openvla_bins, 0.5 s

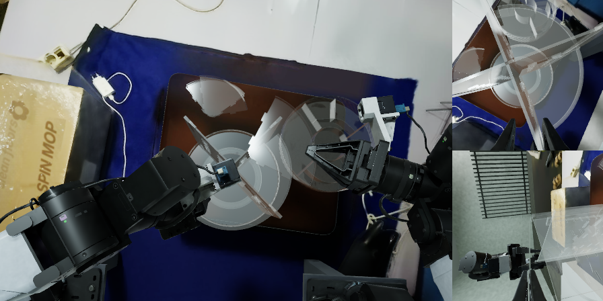R 134 2 505, -92 -31 23, 15 26 95, 3. L -43 68 551, 45 -2 89, 37 91 -16, 30. Camera 835, 0 -16 -99

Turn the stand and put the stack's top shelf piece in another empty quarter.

128 128 128 128 127 128 0 119 93 133 125 132 198 49
